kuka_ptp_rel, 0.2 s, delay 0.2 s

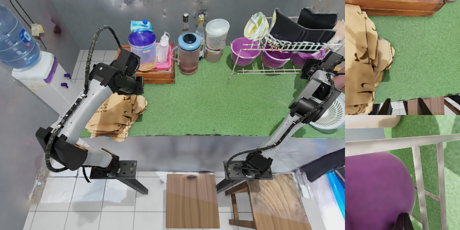R joints -40 130 101 -8 -21 76, 513 -660 122, 81 -20 -55, -53 16 -83, 2. L joints -28 78 83 -69 -5 -27, 282 179 245, 44 -13 -89, -2 -99 13, 31. Camera -187 14 901, 47 2 -88, 1 -100 -2

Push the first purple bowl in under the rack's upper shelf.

R: PTP_REL {A1 -0.05, A2 -0.44, A3 -0.52, A4 0.05, A5 -0.03, A6 -0.02}
R: GRIP(1.7)
L: GRIP(30.3)
